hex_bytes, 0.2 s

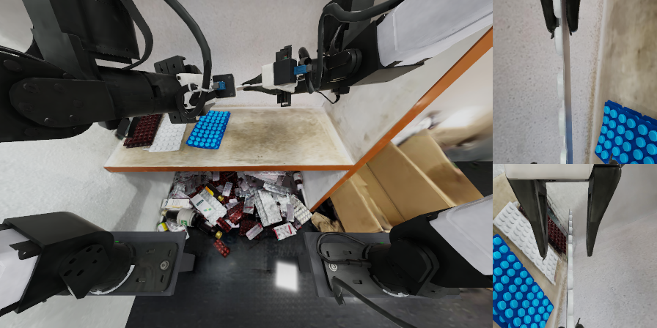R 4 153 323, -98 19 12, -11 -86 50, 4. L -88 163 313, 43 43 80, 9 86 -51, 37. Camera 688, -1 81 58, 100 1 0

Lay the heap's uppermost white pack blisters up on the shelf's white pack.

800800800800800800FFF800800800800800800AE8
